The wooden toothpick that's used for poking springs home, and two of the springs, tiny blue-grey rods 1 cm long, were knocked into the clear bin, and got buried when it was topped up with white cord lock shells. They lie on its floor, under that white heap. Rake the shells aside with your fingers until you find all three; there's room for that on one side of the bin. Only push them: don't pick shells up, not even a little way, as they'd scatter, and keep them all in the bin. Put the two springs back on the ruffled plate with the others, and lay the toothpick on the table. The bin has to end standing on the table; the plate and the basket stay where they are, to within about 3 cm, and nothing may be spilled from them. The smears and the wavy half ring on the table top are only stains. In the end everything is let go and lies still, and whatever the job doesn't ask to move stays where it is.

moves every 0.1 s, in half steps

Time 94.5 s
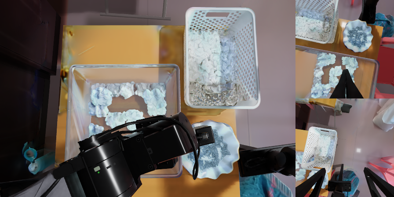C582 R600585291494588547599500514092 L515619240544590508519499402001

L588464474505492472500
L590460471506492470500
L592456471506492468500
L603456466508492467500
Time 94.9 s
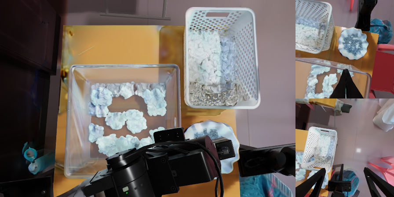C582 R600585291494588547599500514092 L526620234548587509519500402001

L588458470506494470500
L588464468506492470500
L590464471504492468500
L601466466504492464500
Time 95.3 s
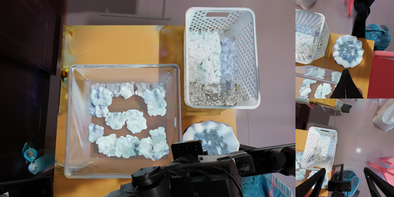C582 R600585291494588547599500514092 L536621228553584511519501402001

L586464470504494468500
L576484475503494476500
L569502482500492484500
L568520484499492490500
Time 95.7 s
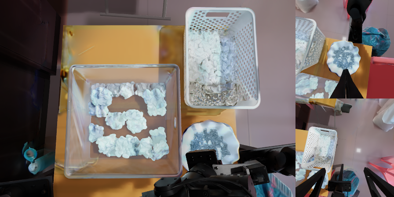C582 R600585291494588547599500514092 L545626224555583512520501402001

L554512484499494492500
L532526486496494498500
L515534490496494503500
L513548495495494507500
